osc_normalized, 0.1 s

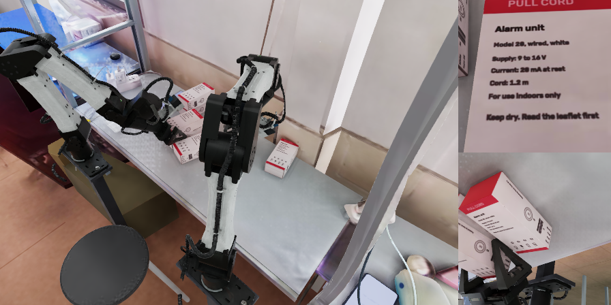R 292 -88 176, -19 48 -86, -77 -61 -18, 18. L 278 139 53, 75 -15 -64, -23 -97 -3, 89. Camera -179 -510 750, 51 45 -73, 66 -75 0

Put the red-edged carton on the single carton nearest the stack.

[0.000, 0.000, 0.000, 0.000, 0.000, 0.000, 0.61, -0.029, 0.013, 0.033, 0.013, 0.020, -0.003, -0.91]
